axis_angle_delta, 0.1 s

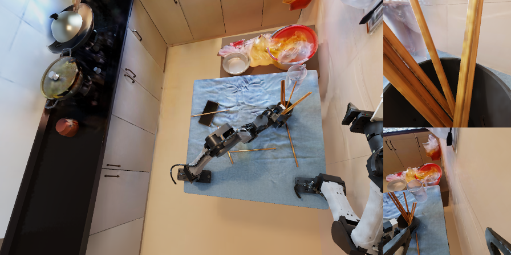R 249 -350 388, 84 -15 -52, -17 -99 0, 93. L 371 -168 51, 60 -78 -18, -79 -61 -1, 77. Camera 2 4 1060, 25 30 -92, 8 -95 -29

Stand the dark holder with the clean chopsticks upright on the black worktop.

right position: 0.0 0.0 0.0
left position: 0.4 -0.2 0.5; rotation: -0.59 -0.47 0.65 1.0; gripper: 3.6
